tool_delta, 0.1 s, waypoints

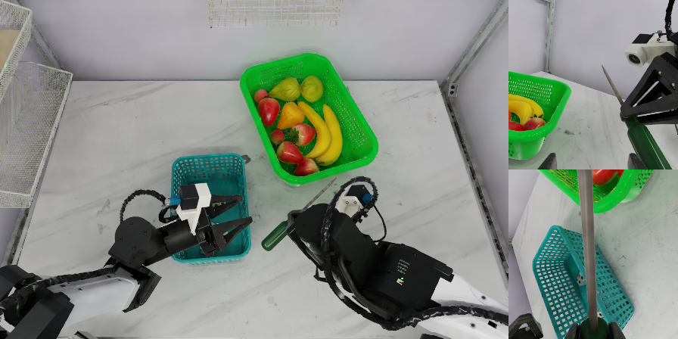R 81 599 220, -32 69 65, 60 68 -43, 20. L -20 595 236, 92 -7 38, 36 -19 -91, 45. Camera 799, 1 88 48, 100 -1 0

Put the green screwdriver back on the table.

R487513486493494478480 L500501500500499500501
